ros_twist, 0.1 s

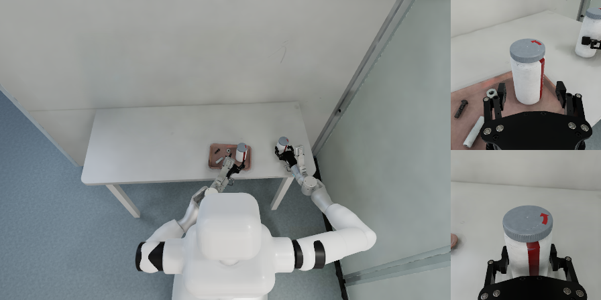R 583 -301 53, 93 32 -17, 33 -95 0, 52. L 497 -58 84, 85 -49 -18, -50 -87 -2, 66. Camera -147 31 1257, 51 -3 -86, -1 -100 2

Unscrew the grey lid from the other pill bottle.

right_twist: {linear: {x: 0.001, y: 0.005, z: 0.002}, angular: {x: 0.00, y: 0.00, z: 0.06}}
right_gripper: {position: 0.012}
left_twist: {linear: {x: -0.009, y: 0.000, z: 0.040}, angular: {x: 0.47, y: -0.02, z: -0.33}}
left_gripper: {position: 0.067}
